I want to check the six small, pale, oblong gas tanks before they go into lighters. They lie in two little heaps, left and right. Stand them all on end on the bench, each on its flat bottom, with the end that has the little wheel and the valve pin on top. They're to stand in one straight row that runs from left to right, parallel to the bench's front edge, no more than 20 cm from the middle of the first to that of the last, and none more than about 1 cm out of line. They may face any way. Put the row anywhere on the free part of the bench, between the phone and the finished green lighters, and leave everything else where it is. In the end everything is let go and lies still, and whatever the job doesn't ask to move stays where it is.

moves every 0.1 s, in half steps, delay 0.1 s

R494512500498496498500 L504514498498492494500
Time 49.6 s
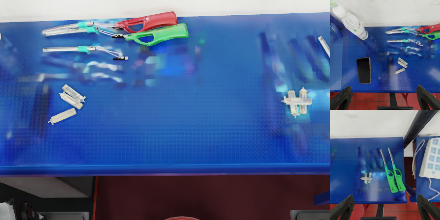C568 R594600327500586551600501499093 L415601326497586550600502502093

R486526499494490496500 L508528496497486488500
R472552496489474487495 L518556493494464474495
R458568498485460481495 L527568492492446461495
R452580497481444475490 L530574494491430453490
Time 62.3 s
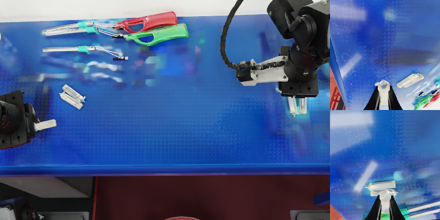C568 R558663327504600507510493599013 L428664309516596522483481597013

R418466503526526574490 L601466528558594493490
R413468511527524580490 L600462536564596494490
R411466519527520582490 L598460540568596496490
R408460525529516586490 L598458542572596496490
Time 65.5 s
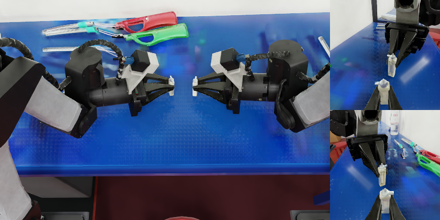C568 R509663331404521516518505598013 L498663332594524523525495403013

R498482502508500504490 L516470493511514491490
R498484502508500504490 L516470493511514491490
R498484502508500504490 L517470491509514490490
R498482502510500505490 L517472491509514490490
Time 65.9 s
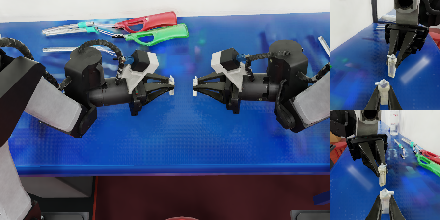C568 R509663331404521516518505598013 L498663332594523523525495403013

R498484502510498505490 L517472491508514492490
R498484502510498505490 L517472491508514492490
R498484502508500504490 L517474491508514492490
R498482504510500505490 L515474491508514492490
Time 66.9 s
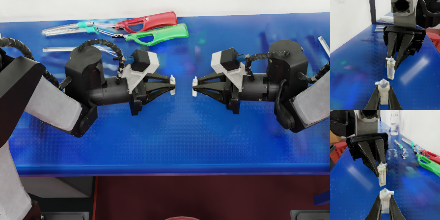C568 R509663331403520516518505598013 L499662331595522521523496403013

R498484504508500502490 L506486496504506496490
R498482504508500502490 L504492496
R498482504508500502490 L504492496
R498482504508500502490 L504492498
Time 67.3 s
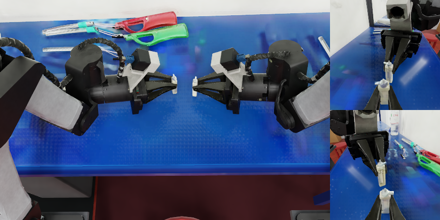C568 R509663331403520516518505598013 L500660331596520519520497402013

R498484504508500502490 L502492498
R498484504508500502490 L502492498
R498482502508500504490 L502492498
R498482504508500502490 L502492498
R498482504508500502490 L502492498
R500484504508500502490 L502492498
R498484504508500502490 L502494498
R498484504508500502490 L502494500
R498482504508500502490 L500496500
R498484504508500502490 L500496500
R498482504508500502490 L500496500
R498484502508500502490
R500486504512500505490 L500502502
R500488506514500507490 L502510502
R500496506514500507490 L502518502
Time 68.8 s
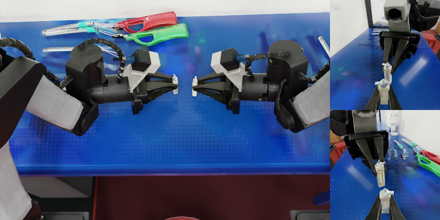C568 R509662331403520516517504598013 L500660331596519518519498402013

R500506504512500505490 L502530500
R502508504510500505490 L500534500
R502504504510500505490 L500530500
R500502504510500505490 L500524502
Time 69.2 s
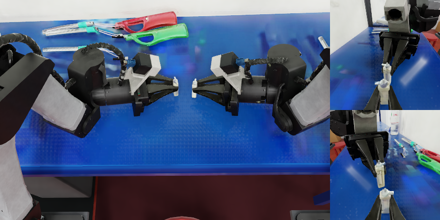C568 R509666331403519516517503598013 L500663331596519518519498402013

R502502504510500505490 L500522502
R502504504508500502490 L500520502
R502506502 L500520502
R504508502 L500516502
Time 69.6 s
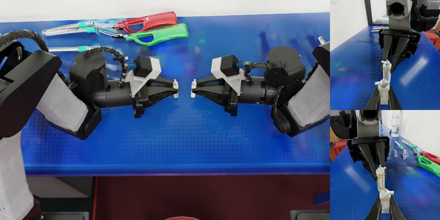C568 R509666331403517516516500599013 L500665331596519518519499402013

R504506502 L500512500
R504508502498502498490 L500504500
R506508500494504498490 L500498500
R506508500494504496490 L500498500
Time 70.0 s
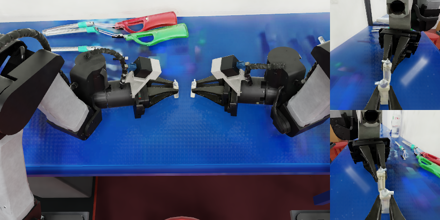C568 R509666331403516516516499599013 L500666331597519518519499402013

R506508500494504496490
R506508500494504496490
R506508500494504496490
R506508500494504496490
R506508500494504496490
R506508500496502498490
R506508500
R504508500
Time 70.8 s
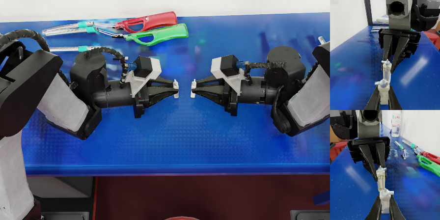C568 R509666331403517516516500599013 L500665331596519518519499402013

R504508498
R504508500
R504508500
R504508498
R502508498
R502508498498502498540 L500498502502500500540
R504508500496502498540 L500498502502500500540
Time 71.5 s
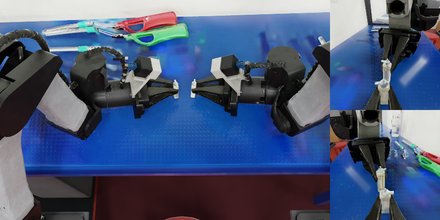C568 R509666331403517516516500599019 L500666331596519518519498402018

R504506500498502498530 L500498502500500500530
R502496502
R502490504506500502500
R502488504508500504500
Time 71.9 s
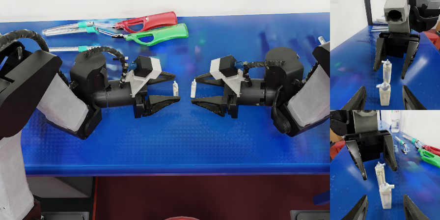C568 R509669330403520516517505598053 L500665331596519518519498402053

R502486504510500505500
R500484504510500505500
R516476501510500505500 L484492497
R532468498510500505500 L468484494
R548454495506504502500 L447472489494496502500
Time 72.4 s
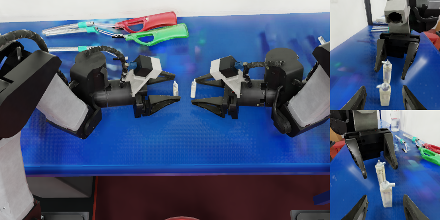C568 R510669330404521516518507598053 L500664331596519518519498402053

R558440495504504502500 L427472488484492505500
R556442495490510495500 L421482487461480510500
R554456493477516491500 L421494485443472513500
R551476491463522486495 L423514484425462514495
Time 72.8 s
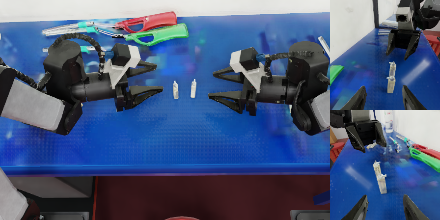C568 R520661331405523522525509596054 L490655332595520525526495404053

R553492491455528481495 L421530485411454515495
R554504493447532477494 L418544489403446516495
R556508495445536475500 L414548489397440516500
R558506499443538473495 L414544495397434518495
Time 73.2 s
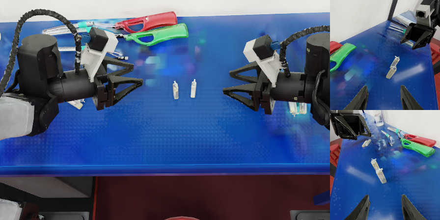C568 R527658329411537528539525589048 L479652332587535535546467418047

R558502503443540473500 L414536499399430518500
R562500504442544471494 L412538495399426518495
R566500500438546466500 L408540491399424518500
R570502498434548462493 L407542487399422518500
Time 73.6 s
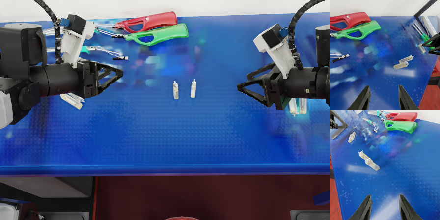C568 R536657329424558531559540570041 L467652334571557542570444456041

R576502498432550458495 L405538484403420520500
R582504495429552454493 L405540482405418523494
R587510489425552450495 L403546478402418524494
R591516485423552445493 L399548476404416527494
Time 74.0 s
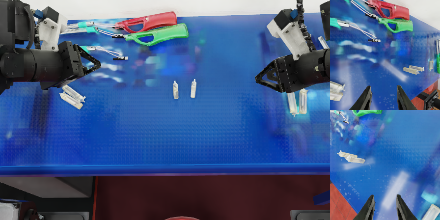C568 R546655331446580524581543540033 L455652336551577537581442508036

R593518479423550443495 L397544474406416529500
R599516478425546440493 L394542470408416531495
R601514478427544438495 L390542468410416533500
R597522478437536444495 L394552464418424533500
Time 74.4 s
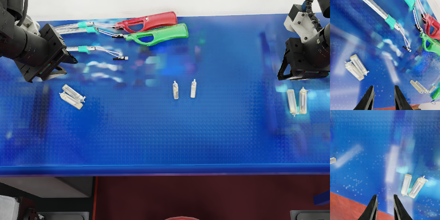C568 R558657331474596500596526506024 L442654339530593520573464558030

R590530475445530451500 L400558460426434532500
R564540476462520466500 L430566458444456525500
R537546484479510479500 L458570460461474516500
R518530495493504490500 L478552465475486511500
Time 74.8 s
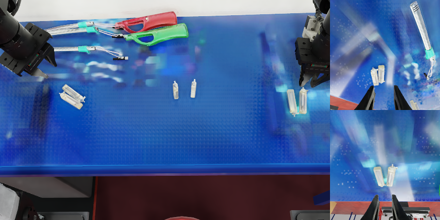C568 R569663329494597477599504489021 L430660339517599501555490583029

R510520501498504494500 L486540469480492507500
R506514506 L485532475484494507500
R504512508 L487530477484494505500
R504512506 L487530475484496505500
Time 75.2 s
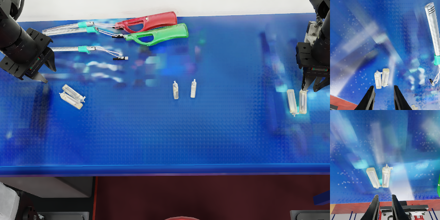C568 R571664328496597474599501488021 L429662338515599498553493585029

R504512508 L487530475484496505500
R504512508 L487530475484496505500
R504512508 L489530475484496505500
R504512508 L489530475484496505500
R502512508 L487530475484496505500
R502510506 L487530475484496505500
R502508504 L490530473484496505500
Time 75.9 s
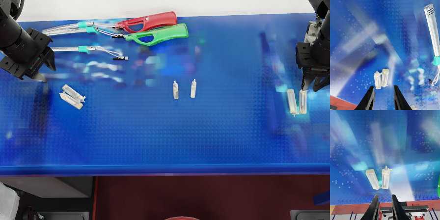C568 R571665328497597474599500488021 L429662338515599499552493585029

R502504502 L490530473484496505500
R500504502 L490530473484496505500
R500504502 L489528475484496505500
R500504502 L489528475484496505500
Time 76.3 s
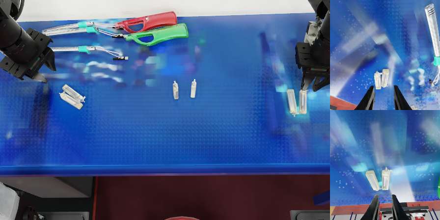C568 R571665328497597475599500487021 L429663338515599498552494585029

R502504502 L489524477486498503500
R502504502 L491520477486498503500
R502504500 L491518479488498503500
R500504500 L491518479488498503500
L491518479488498503500
L491518479488498503500
L491518479488498503500
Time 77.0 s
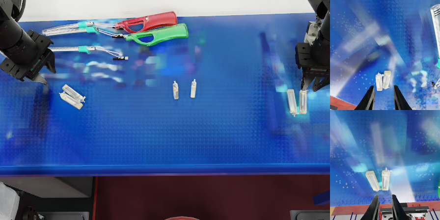C568 R571665328497597475599500487021 L428664337514599497552495585029

L493516482488498501500
L495510484490498501500
L499504490
L498502492
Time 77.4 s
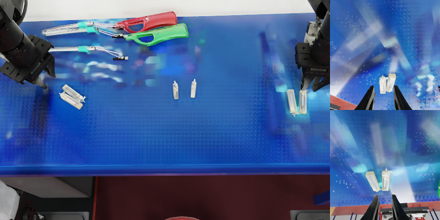C568 R571666329497597475599500487021 L428666336513599493551499586029

L500500494
L500500494
L500500494
L500500494
L500500494
L500500496
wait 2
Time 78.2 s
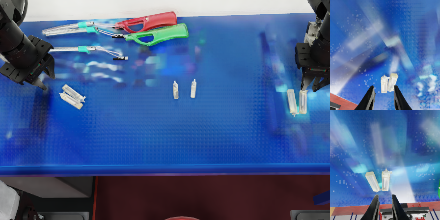C568 R571666329497597475599500487021 L427666335513599492551501586029

hold
hold
R500508498498502500500 L500516504500502498500
R500514496496502502500 L500530506500504496500
R500516498 L502532508
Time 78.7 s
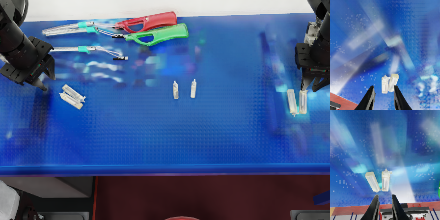C568 R571666328497597474599500487021 L427667335513599490551502586029

R500518498496504502500 L502532508504504496500
R500520500 L503526512506504496500
R500520500498504502500 L503524512508504496500
R498516502 L503520512506504496500
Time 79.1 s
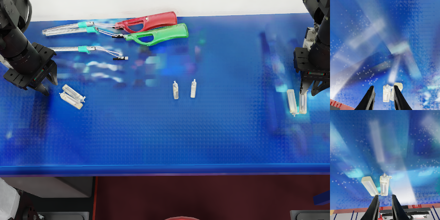C568 R571669327497596472599499486021 L427672334513598489551503586029

R498512504 L503518512506504496500
R498510504 L503518512506504496500
R498510502 L503518510506504496500
R498508502 L504514508506504496500
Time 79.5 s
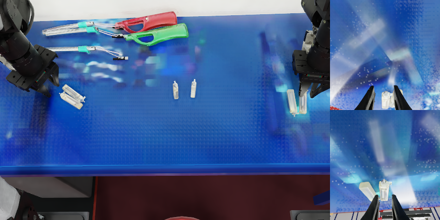C568 R571672328497596471599499486021 L427674334513599489551503586029

R498504502 L503508510506504496500
R498500502 L504500508506504496500
L504496506504504496500
L504496506504504496500
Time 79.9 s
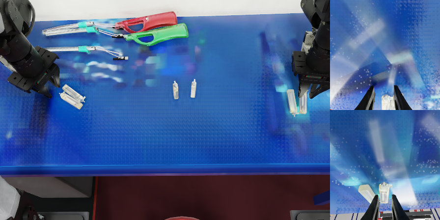C568 R571672328497596471599499485021 L427675334513599489551503586029

L504496506504504496500
L504496506504504496500
L504496506504504496500
L504496506504504496500
L504496506504504496500
L504496506
L504496504
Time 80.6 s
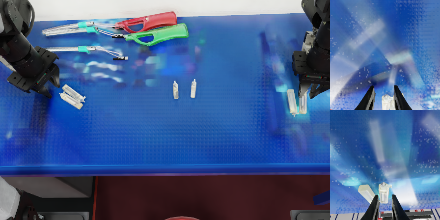C568 R571672328496596471599499485021 L427675334513599489552502586029

L502496504
L502498504
L502498504
L502496504
L502496504
R500508502 L502498504
R500514502 L502498504
R500516500 L502498504
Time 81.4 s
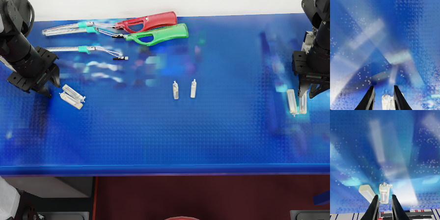C568 R571673328496596472599500485021 L427675334514598489552502585029

R500520500 L502496504
R500522500 L502496504
R500520502 L502496504
R500514502 L502498504
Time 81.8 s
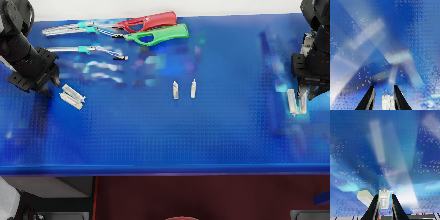C568 R571675327496596472599500485021 L427675334514598489552502585029

R500508502 L502498504
R500506502 L502498504
R500504502 L502498502
L500498502
R500504502
R500504502
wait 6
L500496502
L500496502
L500496502
L500496502
L512492497
L525488491502498500500
L533490486
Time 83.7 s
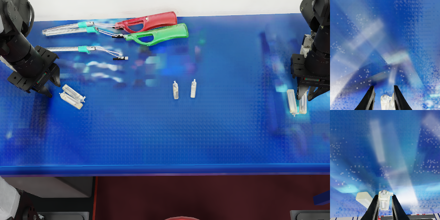C568 R571675327496596471599500485021 L427675335514599491552501585029

L537494482
L537498484
L535500484
L531500488
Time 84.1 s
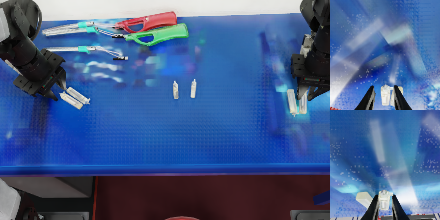C568 R571675327496596471599500485021 L432674332514599491553500585029

L531500488
L518510493
L508522494498496502500
L502520498
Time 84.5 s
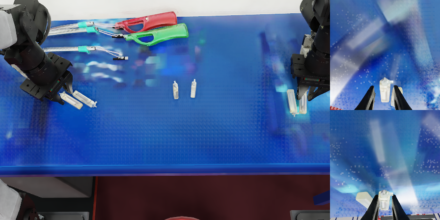C568 R571675327496596471599500485021 L436675330514599491553500585029

L502514500
L502508500
L504504498
L502504498
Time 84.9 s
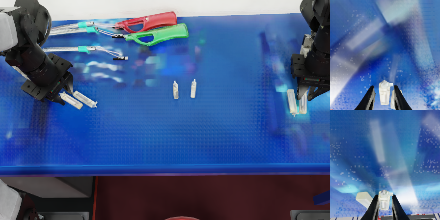C568 R571675327496596471599500485021 L436675330514599492553499585029

L502504498
L502504498
L504504498
L504504496
L502504498
L502504498
L502504498
